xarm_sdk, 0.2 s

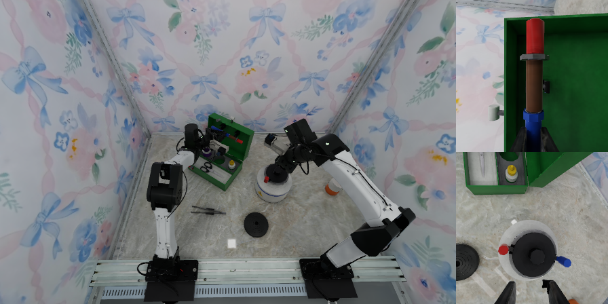R 337 -121 293, 44 21 -87, 75 -62 23, 32. L 560 100 206, 52 -84 -13, -13 8 -99, 14. Camera -94 95 902, 61 -2 -79, -1 -100 1
right.set_servo_cartesian([336.9, -120.6, 292.6, 165.4, -25.7, 56.8])
right.set_gripper_position(292)
left.set_servo_cartesian([560.3, 100.2, 205.6, -97.7, -4.0, -147.7])
left.set_gripper_position(130)

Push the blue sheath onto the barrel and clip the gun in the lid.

right.set_servo_cartesian([338.9, -118.6, 293.4, 165.3, -26.0, 57.1])
right.set_gripper_position(296)
left.set_servo_cartesian([560.7, 100.5, 205.3, -97.9, -3.9, -147.1])
left.set_gripper_position(83)
